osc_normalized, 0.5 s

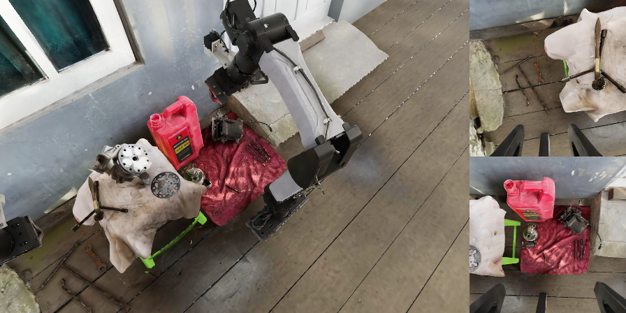R 279 -336 528, 50 3 -87, 3 -100 -1, 92. L 286 237 450, 39 -8 -92, -19 -98 1, 48. Camera -120 -17 1014, 39 -34 -85, -66 -75 -1

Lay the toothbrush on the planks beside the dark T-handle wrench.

[0.000, 0.000, 0.000, 0.000, 0.000, 0.000, -1.00, 0.042, -0.368, -0.240, 0.008, 0.037, -0.104, -0.03]
